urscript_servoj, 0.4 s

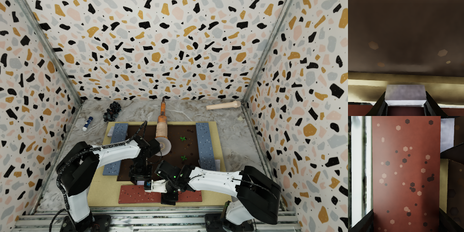R joints 61 84 43 -28 -12 -26, 114 -21 57, -1 41 -91, 100 1 -1, 76. L joints -46 109 71 -66 12 -46, 166 82 45, -32 3 -95, 2 -100 -4, 47. Camera -125 -61 897, 64 -2 -77, -2 -100 1
servoj([1.0644, 1.4593, 0.7538, -0.4883, -0.2152, -0.4596]) # right
rq_move(50) # right
servoj([-0.8076, 1.8944, 1.2341, -1.1567, 0.2092, -0.8072]) # left
rq_move(129) # left

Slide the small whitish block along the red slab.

servoj([1.0586, 1.4152, 0.7348, -0.4626, -0.2412, -0.4557]) # right
rq_move(77) # right
servoj([-0.7838, 1.8679, 1.2230, -1.1911, 0.1877, -0.7854]) # left
rq_move(160) # left
